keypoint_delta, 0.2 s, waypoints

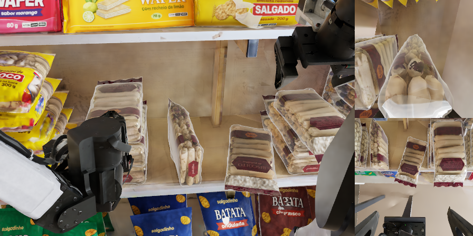R 210 215 465, -5 86 50, 99 0 10, 92. L -130 350 539, -10 5 99, -3 -100 4, 51. Camera 534, 0 52 85, 100 0 0

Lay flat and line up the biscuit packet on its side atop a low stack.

R500500500 L496510496505510501503497499
